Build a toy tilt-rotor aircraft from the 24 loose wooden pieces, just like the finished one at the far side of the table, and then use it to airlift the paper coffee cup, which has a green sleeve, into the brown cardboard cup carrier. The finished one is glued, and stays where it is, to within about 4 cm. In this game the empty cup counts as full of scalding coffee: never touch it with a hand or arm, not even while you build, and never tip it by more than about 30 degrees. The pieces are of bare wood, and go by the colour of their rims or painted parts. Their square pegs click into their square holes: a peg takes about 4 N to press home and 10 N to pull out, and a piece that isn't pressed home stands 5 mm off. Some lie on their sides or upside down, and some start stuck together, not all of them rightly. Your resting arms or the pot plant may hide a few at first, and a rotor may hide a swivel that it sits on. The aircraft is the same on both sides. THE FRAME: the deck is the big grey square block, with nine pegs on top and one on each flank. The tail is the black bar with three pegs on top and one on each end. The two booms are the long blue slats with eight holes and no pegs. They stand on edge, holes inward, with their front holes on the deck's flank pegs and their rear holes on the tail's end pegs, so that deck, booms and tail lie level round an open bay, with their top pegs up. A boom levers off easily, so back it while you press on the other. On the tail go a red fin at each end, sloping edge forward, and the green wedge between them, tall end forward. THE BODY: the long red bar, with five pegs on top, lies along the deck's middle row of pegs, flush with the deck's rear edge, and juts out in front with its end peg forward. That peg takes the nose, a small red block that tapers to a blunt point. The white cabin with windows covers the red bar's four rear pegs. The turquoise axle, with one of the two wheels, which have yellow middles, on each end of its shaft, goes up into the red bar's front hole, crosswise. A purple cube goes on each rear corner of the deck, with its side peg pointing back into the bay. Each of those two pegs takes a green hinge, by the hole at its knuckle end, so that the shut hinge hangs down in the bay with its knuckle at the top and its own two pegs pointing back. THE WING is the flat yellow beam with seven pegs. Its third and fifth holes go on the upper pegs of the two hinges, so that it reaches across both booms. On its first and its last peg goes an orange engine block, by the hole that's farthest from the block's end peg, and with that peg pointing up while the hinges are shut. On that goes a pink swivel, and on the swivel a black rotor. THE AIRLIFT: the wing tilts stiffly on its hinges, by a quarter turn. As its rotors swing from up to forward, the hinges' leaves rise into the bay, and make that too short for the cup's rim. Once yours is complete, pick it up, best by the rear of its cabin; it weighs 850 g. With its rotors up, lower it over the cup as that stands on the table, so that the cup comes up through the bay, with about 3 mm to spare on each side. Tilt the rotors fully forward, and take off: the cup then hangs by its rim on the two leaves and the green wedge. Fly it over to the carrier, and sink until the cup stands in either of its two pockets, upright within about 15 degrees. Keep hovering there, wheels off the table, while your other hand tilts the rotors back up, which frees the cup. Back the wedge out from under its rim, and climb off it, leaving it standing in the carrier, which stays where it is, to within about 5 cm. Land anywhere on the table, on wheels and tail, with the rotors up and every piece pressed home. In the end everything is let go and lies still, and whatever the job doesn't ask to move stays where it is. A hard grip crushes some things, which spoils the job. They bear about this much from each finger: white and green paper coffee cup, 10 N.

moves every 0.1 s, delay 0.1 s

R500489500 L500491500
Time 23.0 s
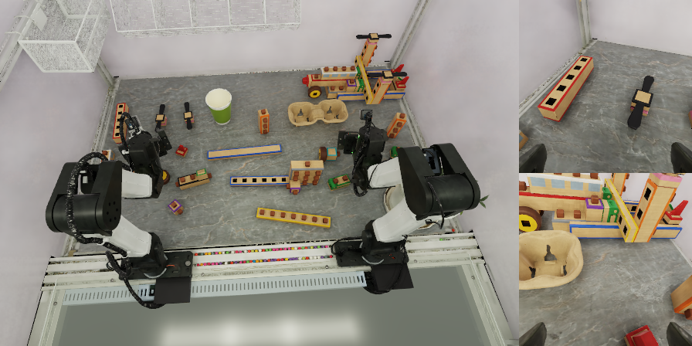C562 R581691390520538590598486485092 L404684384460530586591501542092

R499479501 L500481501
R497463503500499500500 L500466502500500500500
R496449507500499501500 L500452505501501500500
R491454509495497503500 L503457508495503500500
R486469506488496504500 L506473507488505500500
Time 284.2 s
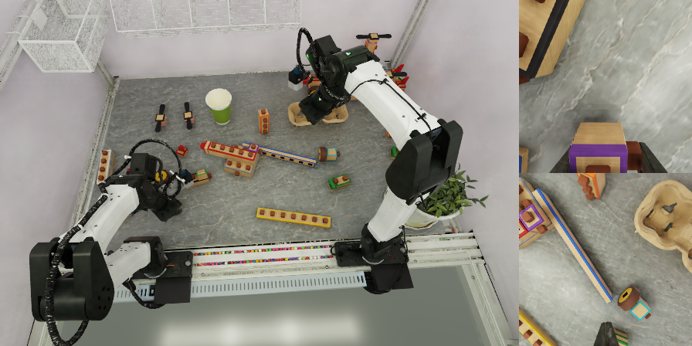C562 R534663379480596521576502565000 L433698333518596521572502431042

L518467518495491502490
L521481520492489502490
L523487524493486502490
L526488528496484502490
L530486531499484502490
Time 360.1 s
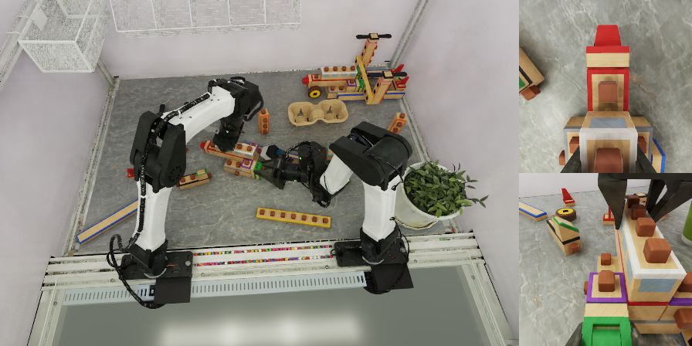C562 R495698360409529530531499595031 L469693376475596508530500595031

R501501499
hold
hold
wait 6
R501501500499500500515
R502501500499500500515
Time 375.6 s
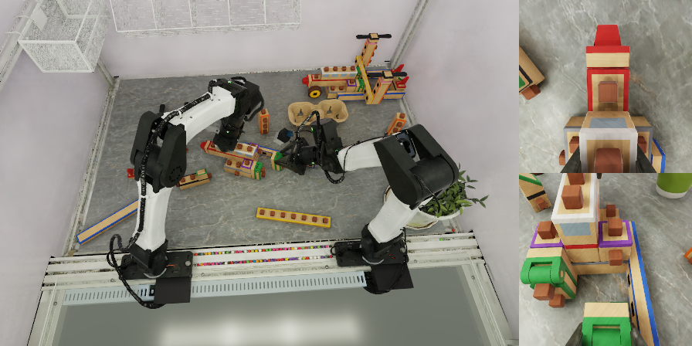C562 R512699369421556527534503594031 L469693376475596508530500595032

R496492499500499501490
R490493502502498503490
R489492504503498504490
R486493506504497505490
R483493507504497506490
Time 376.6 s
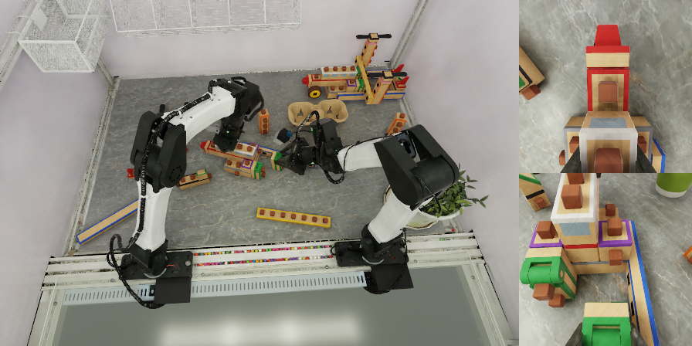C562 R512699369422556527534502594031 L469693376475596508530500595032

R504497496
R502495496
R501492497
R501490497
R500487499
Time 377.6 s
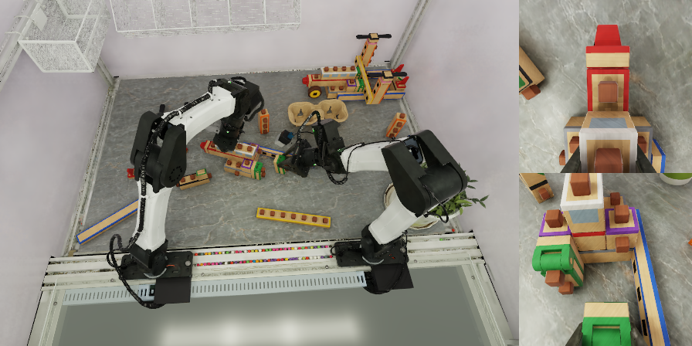C562 R515698365425561525535505593031 L469693376475596508530500595032

R494481508504498504490
R494481508504499505490
R494481508505499505490
R494481508505499505490
R494481508505498505490
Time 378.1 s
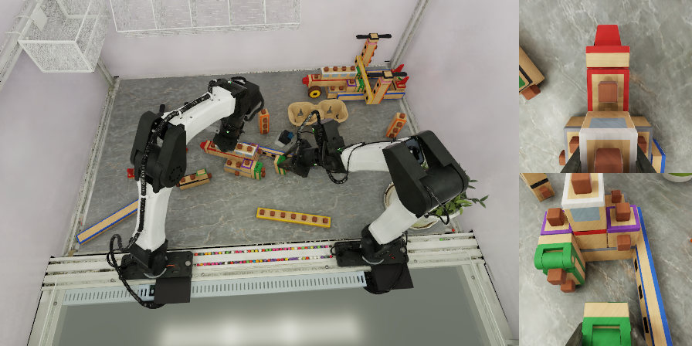C562 R515698365425561525535505593031 L469693376475596508530500595032

R494481508505498505490
R493483507505498505490
R494488504504498504490
R496493502503499502490
R497496502
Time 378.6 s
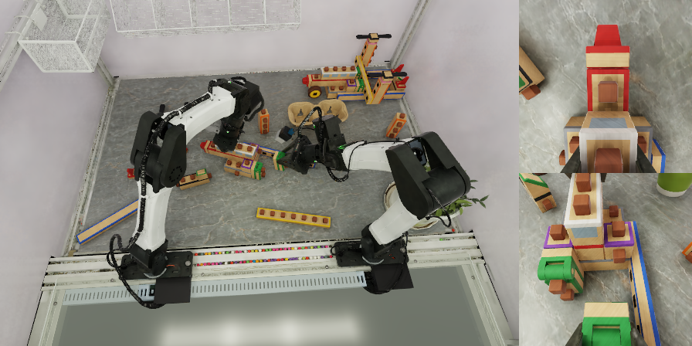C562 R514695367423558526534504594031 L469693376475596508530500595032

R498497502
R499498501
hold
hold
hold
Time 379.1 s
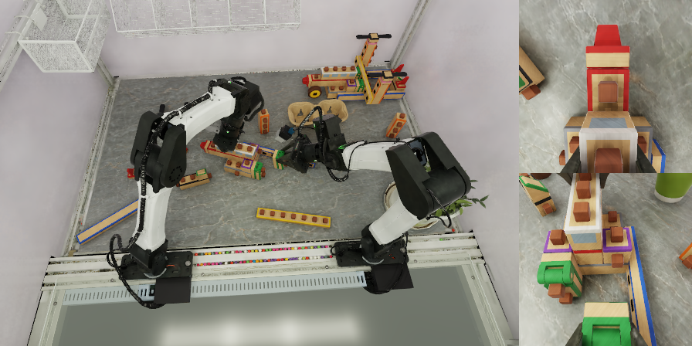C562 R513694367422557527534502594031 L469693376475596508530500595032

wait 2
R498502501500500501490
R495503502
R493503503500499502490
R492506503500499502490
R491508503
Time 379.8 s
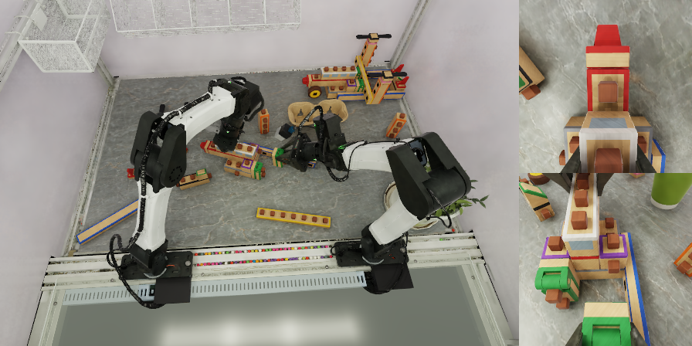C562 R512692369421554529534500594031 L469693376475596508530500595032

R491510502499498502490
R490509503
R490509503499498502490
R490508503
R490508503500499502490
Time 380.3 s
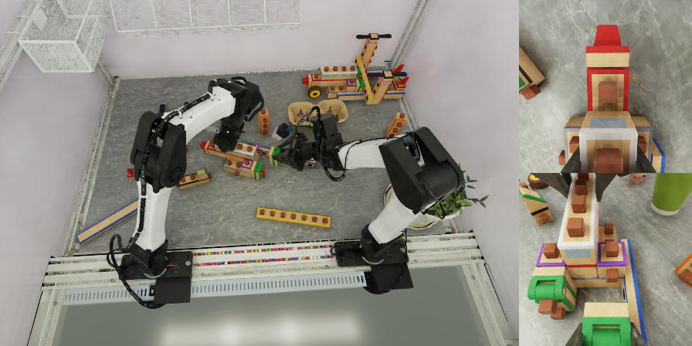C562 R510693370419552528533500594031 L469693376475596508530500595032

R490509503500499502490
R490509503
R491510503499498502490
R490509503
R491509503499498502490
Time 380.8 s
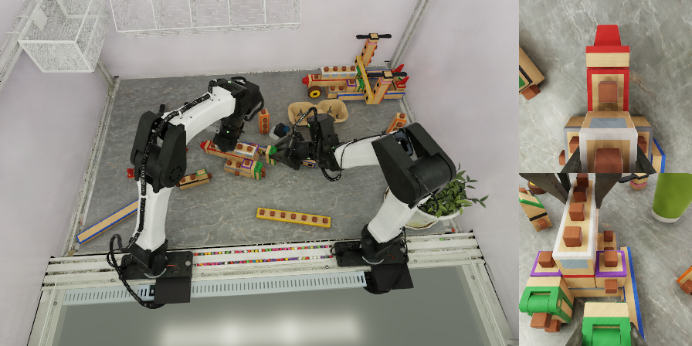C562 R507694372418549528532499595031 L469693376475596508530500595032

R493508501
R495508500
R496508499
R496509498
R497509498
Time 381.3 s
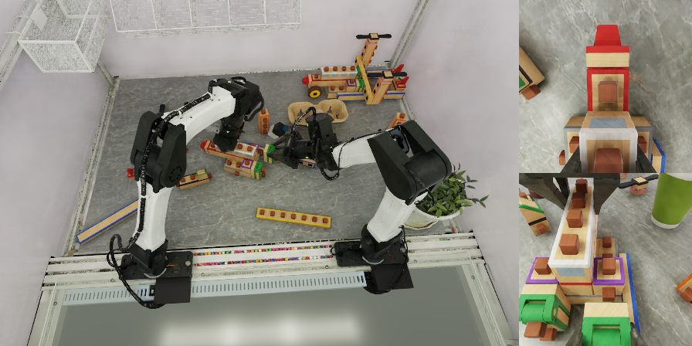C562 R506694373417548528532499595031 L469693376475596508530500595032

R497510498
R498509498
R499505499
hold
hold
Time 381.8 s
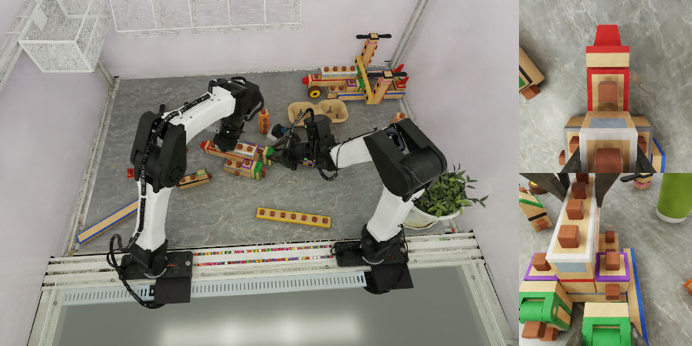C562 R505696372417549527531501595031 L469693376475596508530500595032

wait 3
R500503501
R500506502
R501507503501501500490
R499505503
R498502502
R499502501
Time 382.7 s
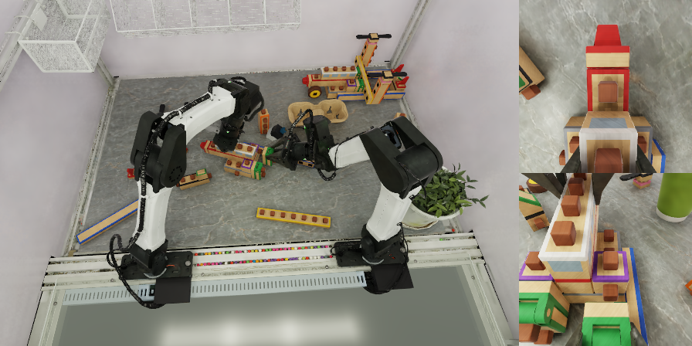C562 R504698373416548527531500595031 L469693376475596508530500595032

hold
R501502501
R502503501
R502503501
R502503501
R502502501
R502502501
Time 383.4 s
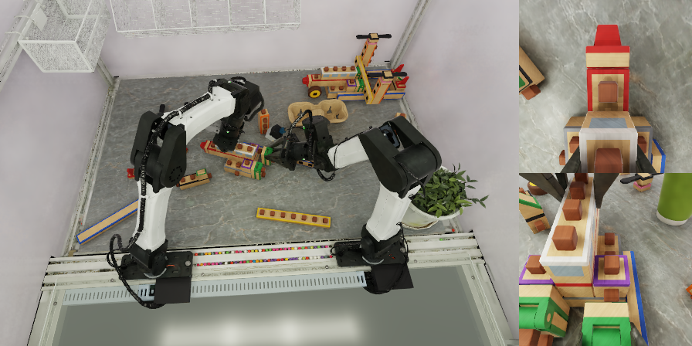C562 R504697373416548527531500595031 L469693376475596508530500595032

R502502500
R501502500
R501502499
hold
R501501499
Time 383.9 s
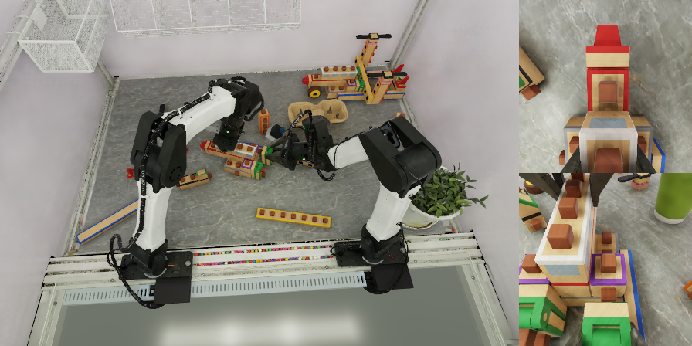C562 R504698373417548528532500595031 L469693376475596508530500595032

hold
R501501499
R501501499
R501501499
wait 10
R499501500
R499502501
R498502501
R497503502
R496501503
R495500504
R495500504
R494500505
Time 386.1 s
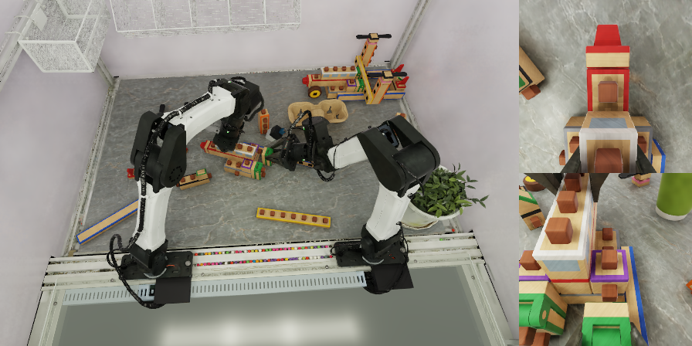C562 R504699373417549528532500595031 L469693376475596508530500595032

R492498505
R491496505501499501490
R490494505502499501490
R490492506502499501490
R491493506
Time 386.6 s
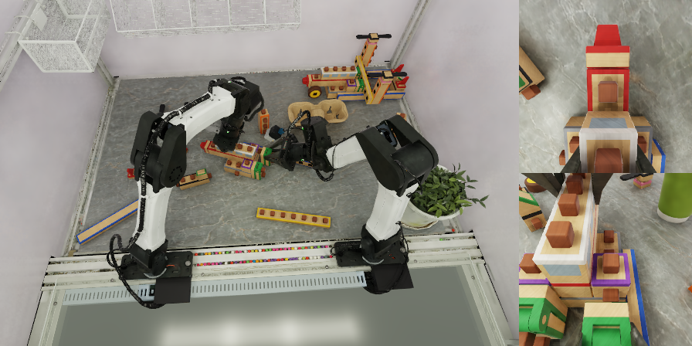C562 R503699373417548527530500595031 L469693376475596508530500595032

R492493507
R494493507
R494493507
R494493507
R494494507
R494494506503500502490
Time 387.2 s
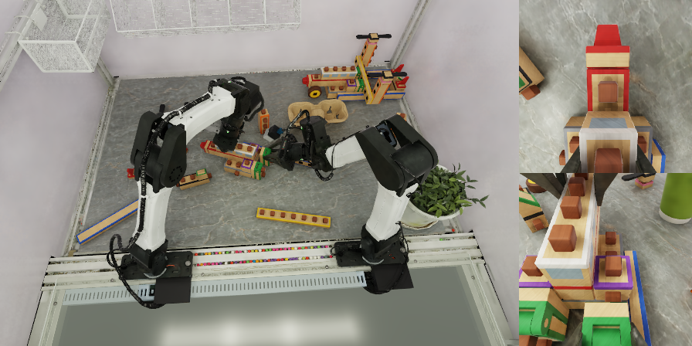C562 R503699374417549526530501595031 L469693376474596509530500595032

R494493505503500502490
R495493504503500502490
R495493504503499502490
R495494504503499502490
R500495500502500501490
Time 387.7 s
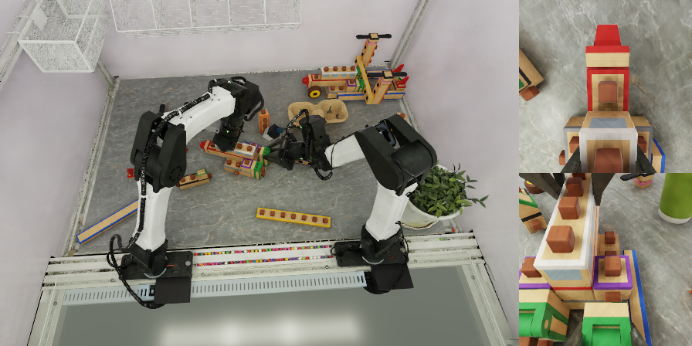C562 R502699374417549526531501595031 L469693377474596509529499596032

R504497496500500500490 L501500498
R505497495 L502500498
R508497495 L502500498
R511496495501500500490 L502500498
R513496495 L502500498
R512496494 L501500498
R512496493
R509498494
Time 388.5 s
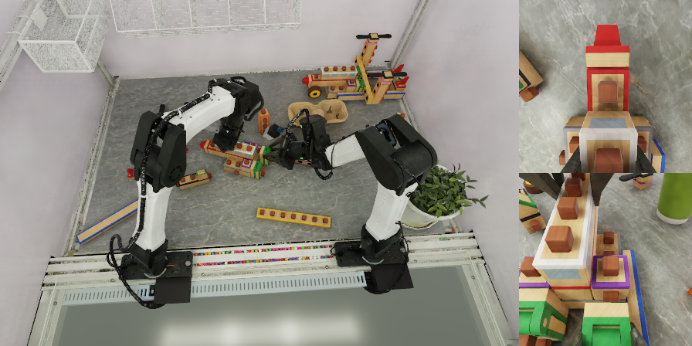C562 R503698374417548527531500595031 L469693377474596509530499595032

R506500494
R505500495
R503500495
R503500495
R504500496
R505500497
R505500497
R505500496
R505500496
R504500495
R503500495
R503500496
R503499498
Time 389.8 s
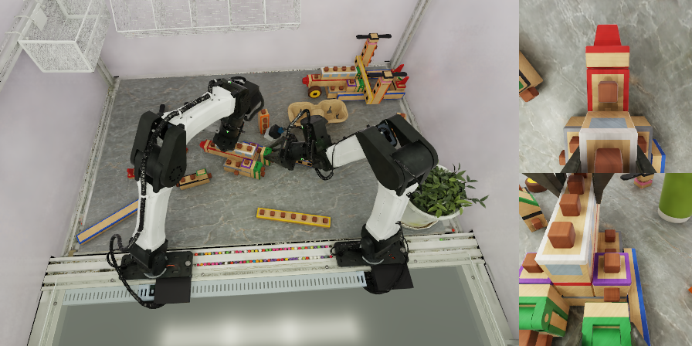C562 R504699373417549526530501595031 L469693377474596509530499595032

R502498499
R501498500
hold
hold
hold
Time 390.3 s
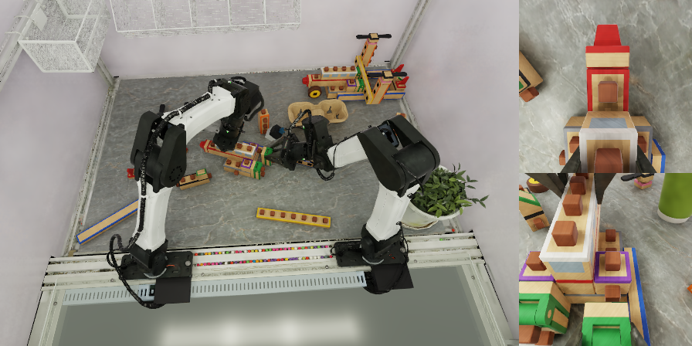C562 R504698373416548526530500595031 L469693377474596509530499595032

hold
R499501502
R498502505501501500490
R498502505
R497502506
R496502507
R495502507
R494502508
R494503508
R493501509502501501490
R492499510503501501490
R491497511503501502490
R489496511504500502490
R490497510503500502490
R491499508
R492501507
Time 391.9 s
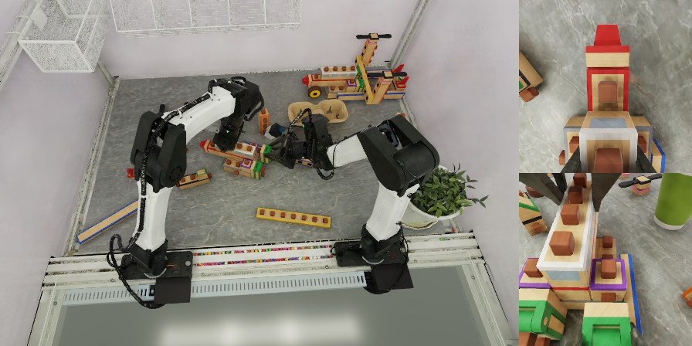C562 R503697375416546527530498595031 L469693377474596509530499595032

R492502506
R492502506
R492502506
R494501505
R495498505
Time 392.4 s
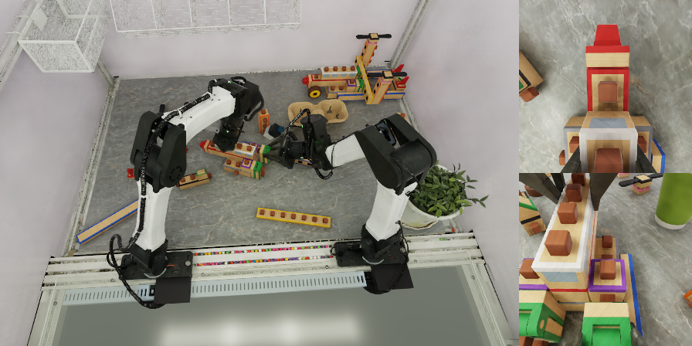C562 R502699375416547527530500595031 L469693377474596509530499595032

R495495504
R497494503
R499495503
R499495503
R499495502
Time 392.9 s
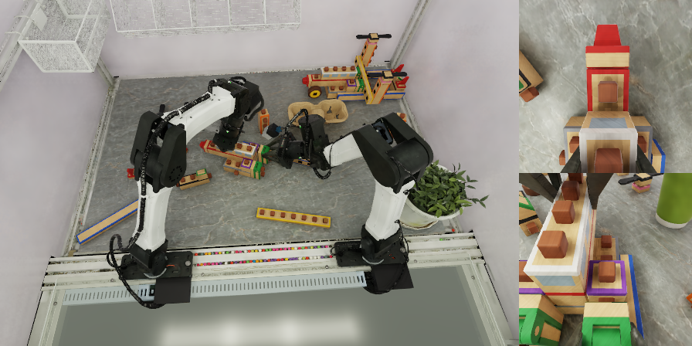C562 R501699375416547527530499595031 L469693377474596509530499595032

R499495502
R499495502
R499495502
R499495502
R499495502
R499495502
R499495502
R499495502
R499496502
R499496502
R499496502
R499496502
R499496502
R499496502
R498498501501500500490 L501500499
R497500501500500499490 L501500500
R494500502
R491500503 L502500500
R489497504501500500490 L507501496499500498490
R488495505502499501490 L511502494498501497490
R488493505503499501490 L515502492497501496490
R488492505504498502490 L518502490496502495490
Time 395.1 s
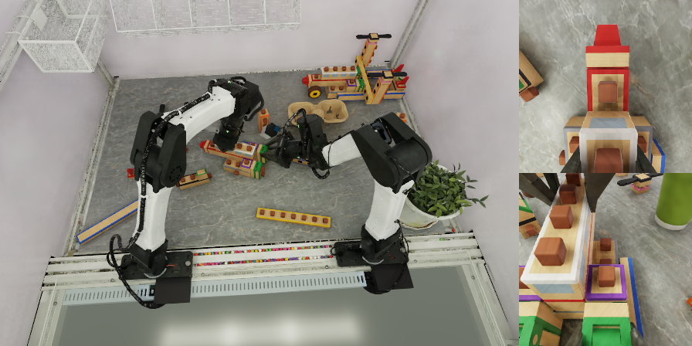C562 R500698376416547528531499595031 L469693377474596509530499595032

R489491505504498502490 L519503489496502495490
R489491505504498502490 L519503490496502494490
R489491505504498502490 L518503490496502494490
R489491505504498502490 L518503489496502495490
R489491505504498502490 L518503490496502495490
R490491505505499505490 L518503490496502495490
R490491505506499507490 L519503490496502494490
R490491505505501505490 L519503490496502494490
R490491503504503503490 L520503489496503494490
R491491503503503500490 L521503489496503494490
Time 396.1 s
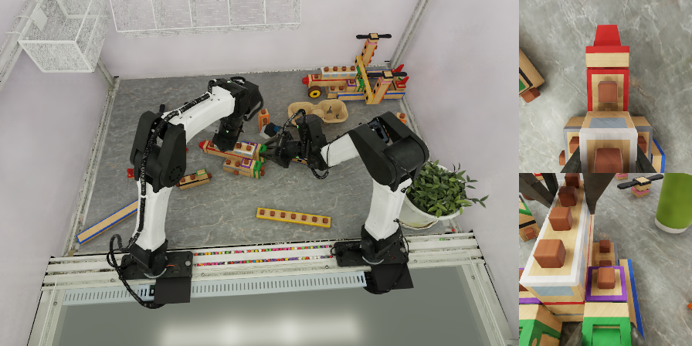C562 R500699376415546528531499595031 L468693377473596509528499596032

R491491503502503497490 L521503489496503494490
R491491504502500496490 L521503490496504494490
R492491505502498496490 L521503490496504494490
R492491504503496498490 L521503490496504494490
R493492504503494500490 L522503489496504494490
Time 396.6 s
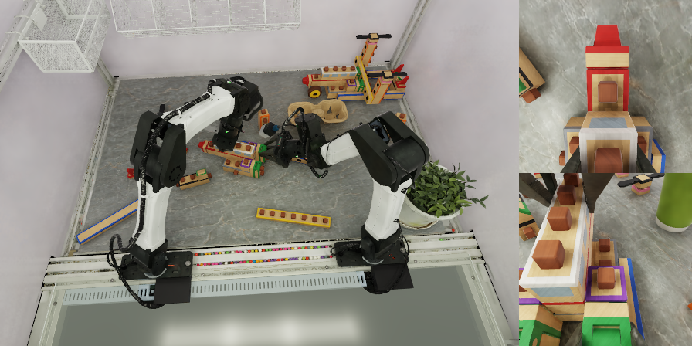C562 R499699377416548526530499595031 L468693377473596509528499596032

R493491503504496503490 L522503489496504493490
R494492503505496506490 L522503489496504493490
R493492502505499507490 L522503489496504493490
R493491501506501507490 L522503489496504493490
R493491501505502504490 L522503489496504493490
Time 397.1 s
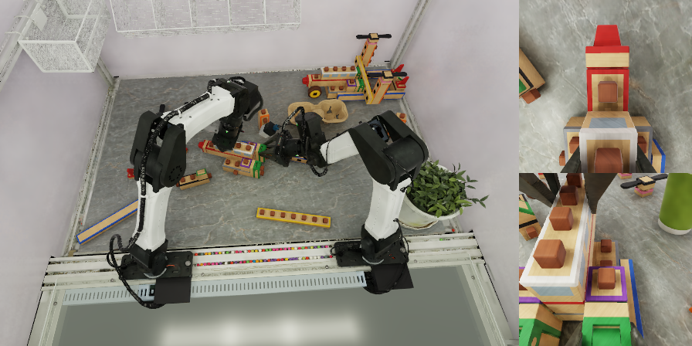C562 R499699377415546526529499596031 L468693377473596509528499596032

R493491502503501500490 L522503489496504493490
R493491502 L522503489496504494490
R493491502 L522503489496504493490
R493491502 L522503489496504493490
R493491502 L522503489496504494490
R493491502 L522503489496504493490
R493491502 L522503489496504493490
R493491502 L522503489496504494490
R493491502503501500490 L522503489496504493490
R494494501502501499490 L516502493497504495490
R496496499500501498490 L510502496498503497490
R498498499 L506501498499502498490
R500499499499502497490 L502501501
R500499499499502497490 L501501501499502499490
R502501499498502497490 L498500502500501500490
R504502498498502497490 L495500502500501501490
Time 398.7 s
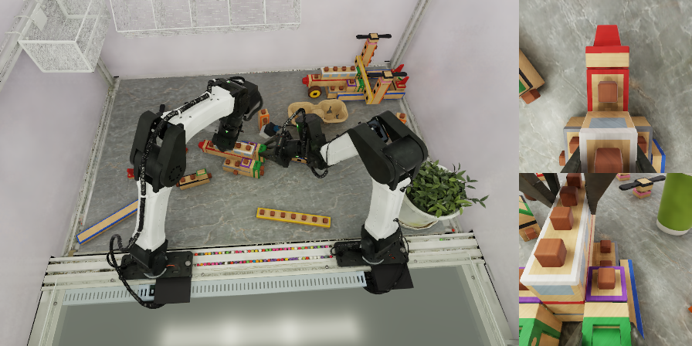C562 R499699377415545526529499596031 L468693377473596509528499596032

R506503497497503496490 L492499503500500502490
R506504497497503496490 L491499503
R508505496496503496490 L492499502
R511507496496503495490 L492500502
R511507496496503495490 L492500502
R510507496496503495490 L492500502
R509506495496503496490 L492500502
R509506495496503496490 L492500502
R510506495496503496490 L492500502
R510507495496503496490 L492499502
R509507495496503496490 L493500501
R507507495496502496490 L493500500
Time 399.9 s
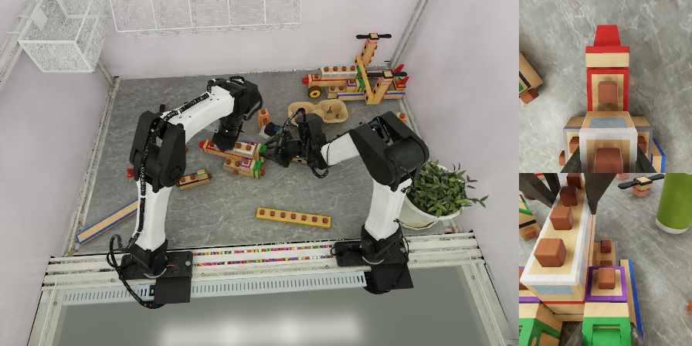C562 R500698376416546527530499595031 L469693377475596509530499595032

R505508495496501497490 L492500500500499504490
R504508496497501498490 L491499500500499504490
R504508496497500498490 L491499500500499504490
R504508496497500498490 L491500500500499504490
R503507497497500498490 L491500500500498504490
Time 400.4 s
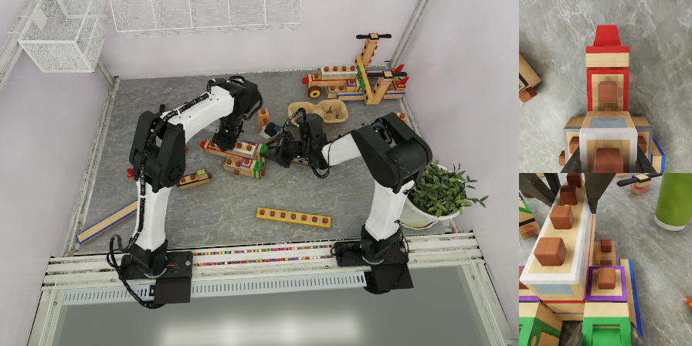C562 R500698376416547528531499595031 L469693377475597509531499595032

R503508496497500498490 L491499500500498504490
R503506497 L494500499500499504490
R502504497498500499490 L497500498500499503490
R502503497 L499500498500499502490
R501502498499499499490 L501500497500500501490
R501501498 L502500497
L501501498
hold
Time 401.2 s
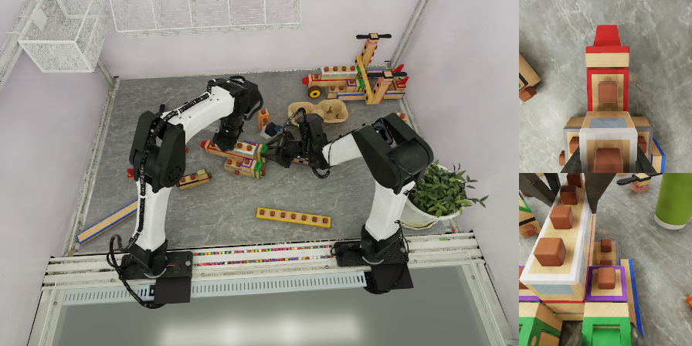C562 R501698376417548528531499595031 L469693377476597509531499595032

hold
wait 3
R500501499500498500515
R499501499500498500515
R499501499499499500514
R498503499
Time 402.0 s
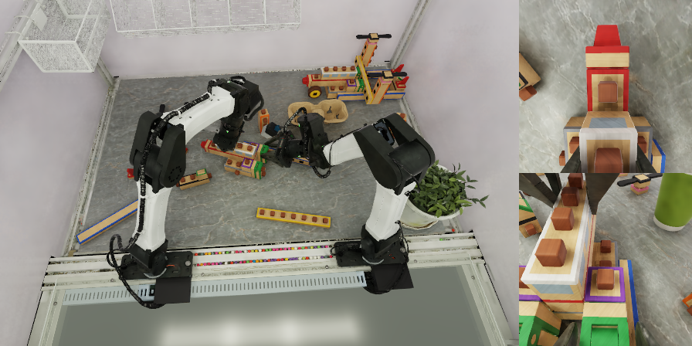C562 R501697376417548528530497595045 L469693377475596509531499595032

R498504498
R498504499
R498504499
R499504499
R500505498
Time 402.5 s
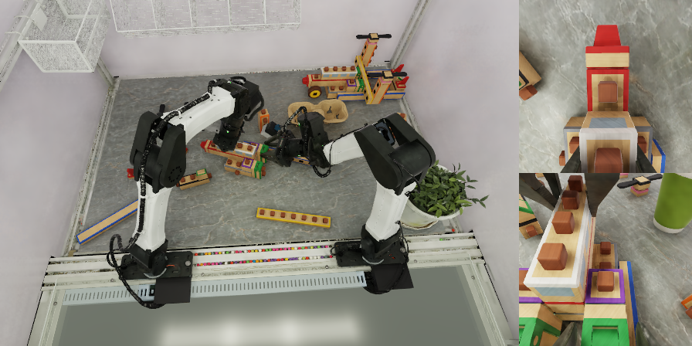C562 R501697376416548528530498595045 L469693377475596509530498595032

R500505499
R500505499
R501505499
R500504499
R500504499
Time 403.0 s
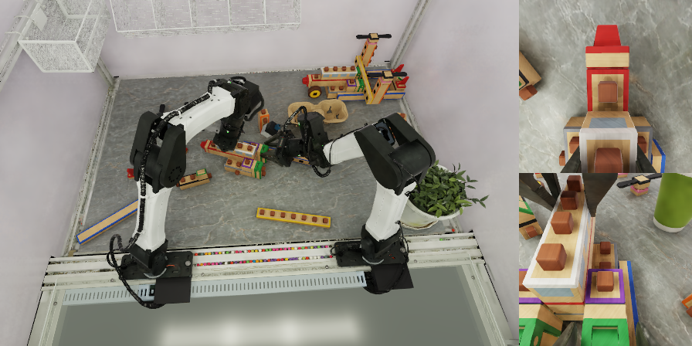C562 R501697376417548527531499595045 L469693377475596509530498595032

R500504499
R501503500
hold
hold
hold
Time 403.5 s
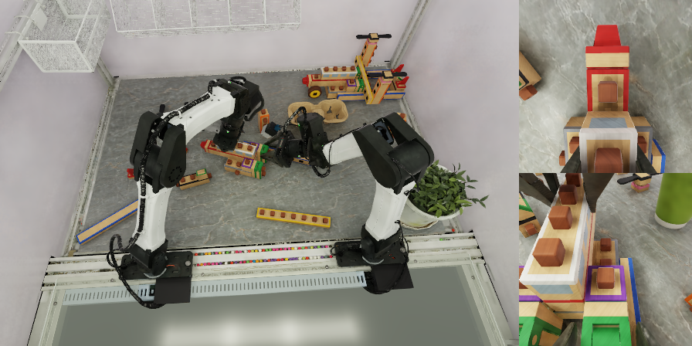C562 R501698376417548527531500595045 L469693377475596509530499595032

L500500500499500500515
L500500500500500500515
L500500500500500500513
L501496502
L501494502
L501494502
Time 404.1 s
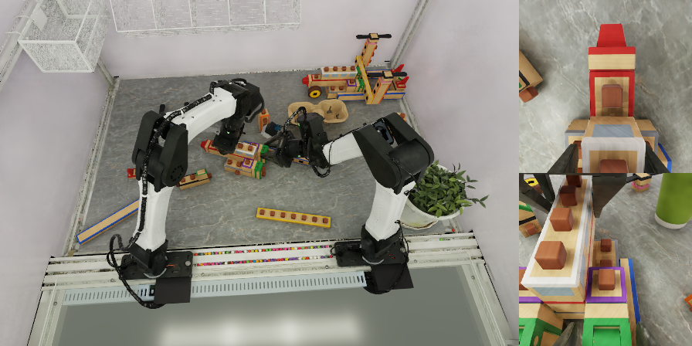C562 R501698376417548527531500595045 L469695376474596508530501595045

L501494502
L501494502
L501494502
L501495502
L501495502
L501495502
L501496502
L501498501
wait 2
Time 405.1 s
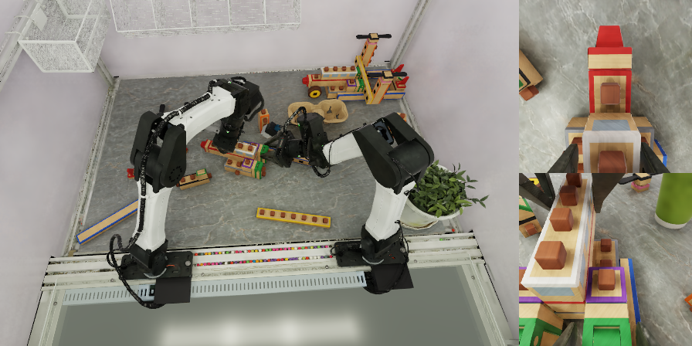C562 R501698376417548527531500595045 L469693377475596509530499595045

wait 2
R506496498 L502490499
R512493496 L505480498
R521487491 L506465495499504500500
R528479489 L506456491499508500500
R521478491 L501467488497507501500
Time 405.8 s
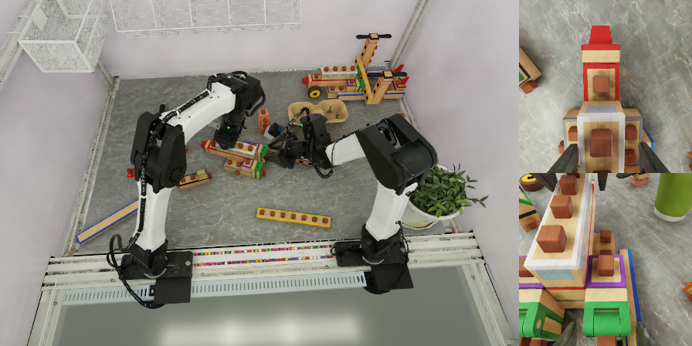C562 R507696375417549529533499595045 L472684377477596512532496595045

R519477489 L491478484496514501500
R520479485499497500500 L484488484495520501500
R517485485498497500500 L480494481494525501500
R510489489498497500500 L482497485496529499500
R503497490497497500500 L482501488497530498507
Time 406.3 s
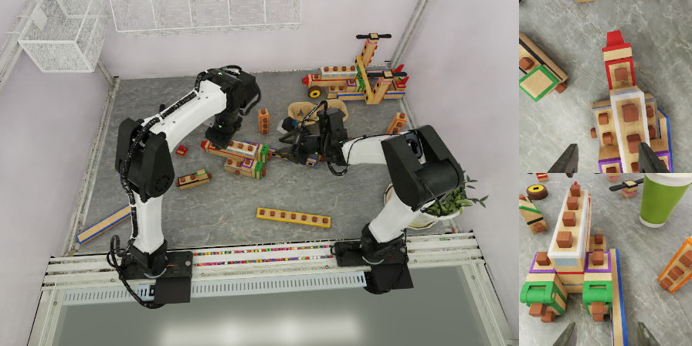C562 R513689374417547529532497595045 L467679369479597512551500586045

R502501491497498499500 L483503489498531498507
R501499493 L485505489499531499507
R501498494 L486507489500532499500
R501497495 L486510488501532499500
R501496497 L485511488502531499500
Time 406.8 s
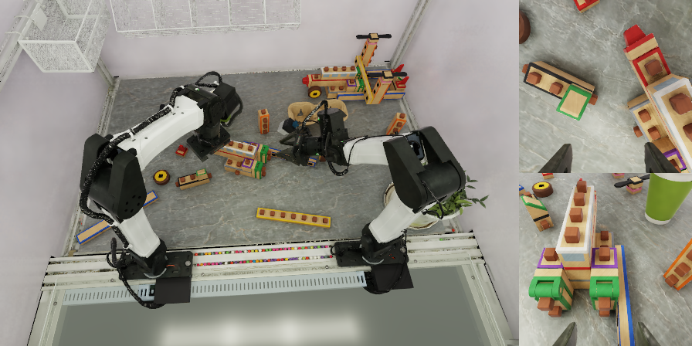C562 R513689372417549527530499595045 L458681359486598516580502560054

R500498498 L487512489503530499500
L490512492503527500500
L493511496503524500500
L497513503503518500500
L499514507503512499500
